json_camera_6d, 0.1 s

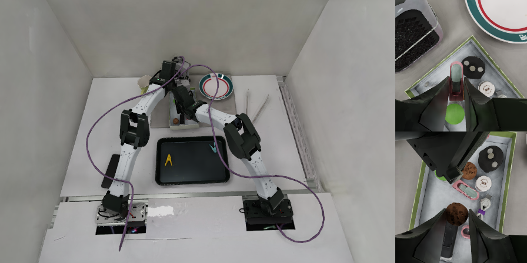R -76 -134 1099, -22 -39 90, 97 -21 15, 30. L -78 -234 1146, 45 -24 86, 81 50 -29, 17. Camera 969, 1 -50 -87
{"right": {"position": [-0.076, -0.134, 1.099], "rotation": [-0.131, -0.899, -0.418, 0.967, -0.208, 0.145], "gripper": 0.030}, "left": {"position": [-0.078, -0.234, 1.146], "rotation": [0.362, -0.829, -0.427, 0.814, 0.504, -0.288], "gripper": 0.017}}

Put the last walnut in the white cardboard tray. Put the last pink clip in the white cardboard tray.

{"right": {"position": [-0.073, -0.132, 1.119], "rotation": [-0.129, -0.899, -0.419, 0.975, -0.191, 0.110], "gripper": 0.014}, "left": {"position": [-0.090, -0.229, 1.171], "rotation": [0.357, -0.846, -0.395, 0.831, 0.481, -0.279], "gripper": 0.000}}
